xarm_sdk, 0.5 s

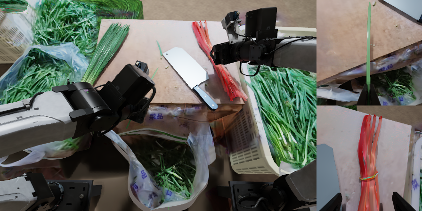R 479 -221 75, 65 20 -74, 30 -95 1, 76. L 261 73 90, 50 -18 -85, -37 -93 -2, 5. Camera 40 11 561, 41 0 -91, 1 -100 0
right.set_servo_cartesian([479.4, -221.4, 74.9, 179.2, -42.5, 17.9])
right.set_gripper_position(682)
left.set_servo_cartesian([261.2, 72.9, 90.0, -178.6, -32.2, -22.2])
left.set_gripper_position(44)

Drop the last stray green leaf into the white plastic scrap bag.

right.set_servo_cartesian([479.3, -221.6, 74.9, 179.2, -42.5, 18.0])
right.set_gripper_position(686)
left.set_servo_cartesian([201.1, 30.2, 125.3, -189.6, -19.2, -1.3])
left.set_gripper_position(28)
